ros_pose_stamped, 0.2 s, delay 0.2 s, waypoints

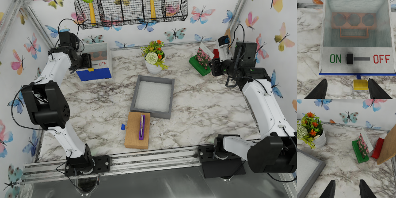R 334 -303 268, 80 15 -58, 18 -98 0, 39. L 475 314 181, 55 1 -83, 3 -100 1, 64. Camera -170 22 860, 51 -3 -86, -9 -100 -3
right_pose: {position: {x: 0.3337, y: -0.3026, z: 0.2675}, orientation: {x: -0.886, y: -0.079, z: -0.455, w: 0.042}}
right_gripper: {position: 0.0393}
left_pose: {position: {x: 0.4745, y: 0.3141, z: 0.1810}, orientation: {x: 0.957, y: 0.017, z: 0.288, w: 0.002}}
left_gripper: {position: 0.0645}

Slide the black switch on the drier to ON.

right_pose: {position: {x: 0.3333, y: -0.3028, z: 0.2676}, orientation: {x: -0.887, y: -0.078, z: -0.453, w: 0.042}}
right_gripper: {position: 0.0400}
left_pose: {position: {x: 0.4150, y: 0.2951, z: 0.1981}, orientation: {x: 0.955, y: 0.014, z: 0.295, w: -0.005}}
left_gripper: {position: 0.0650}
